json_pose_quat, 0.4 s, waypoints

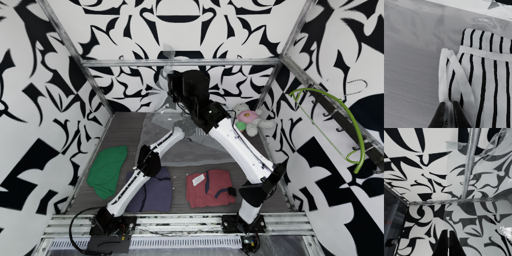R 432 18 509, 86 51 1, -3 7 -100, 1. L 546 -22 38, 64 14 -75, 27 -96 5, 9. Camera -54 -57 801, 63 -1 -78, -1 -100 0
{"right": {"position": [0.432, 0.018, 0.509], "rotation": [0.631, -0.596, 0.372, -0.329], "gripper": 0.001}, "left": {"position": [0.546, -0.022, 0.038], "rotation": [0.023, -0.926, -0.136, -0.351], "gripper": 0.009}}

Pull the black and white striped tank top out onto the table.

{"right": {"position": [0.433, 0.018, 0.509], "rotation": [0.633, -0.596, 0.370, -0.328], "gripper": 0.000}, "left": {"position": [0.552, -0.009, 0.074], "rotation": [-0.008, -0.914, -0.151, -0.376], "gripper": 0.000}}
